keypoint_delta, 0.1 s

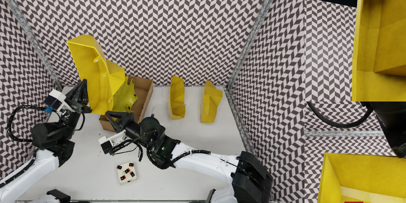R -156 518 370, -84 -9 54, 6 -100 -6, 13. L -226 400 417, 39 -64 67, 90 9 -43, 3. Camera 870, 0 77 64, 100 0 0

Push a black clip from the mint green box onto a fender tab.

R496501492499490498497517500 L500500500496500502504500498
